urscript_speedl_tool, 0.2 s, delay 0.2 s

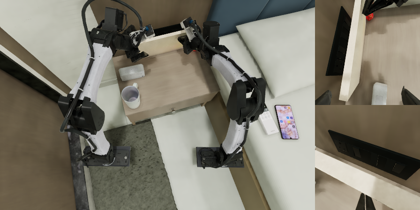R 113 696 582, -63 46 63, 72 2 70, 0. L -65 625 489, 55 72 44, 35 27 -89, 88. Camera 881, 0 95 33, 100 0 0

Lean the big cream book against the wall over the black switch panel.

speedl(in_tool([0.046, 0.050, 0.074, 0.00, 0.00, 0.00]), a=5) # right
rq_move(255) # right
speedl(in_tool([-0.213, 0.157, -0.082, 0.07, -0.09, -0.46]), a=5) # left
rq_move(0) # left
